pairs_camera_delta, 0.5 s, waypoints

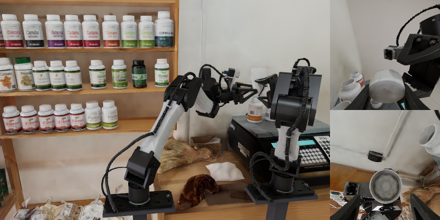R 390 -85 982, -48 -19 86, 30 88 36, 74. L 376 -88 1011, 94 -21 -26, -15 42 -89, 48. Camera 604, 0 -95 -30

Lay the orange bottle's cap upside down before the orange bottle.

R: position x=-2 y=-8 z=+22 rotation rx=+1.1 ry=+2.0 rz=+0.0 grip=-1 | L: position x=+0 y=+1 z=+0 rotation rx=-0.1 ry=-0.3 rz=+0.2 grip=-43
